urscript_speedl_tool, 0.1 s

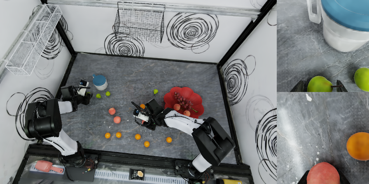R 61 875 265, -37 92 12, 34 2 94, 34. L -319 870 454, 25 67 70, 94 1 -35, 46. Camera 896, 2 88 48, 100 -2 0

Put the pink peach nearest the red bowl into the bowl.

speedl(in_tool([0.012, 0.014, -0.096, -0.02, -0.05, -0.07]), a=5) # right
rq_move(194) # right
speedl(in_tool([0.067, 0.036, -0.184, -0.32, -0.01, 0.29]), a=5) # left
rq_move(124) # left
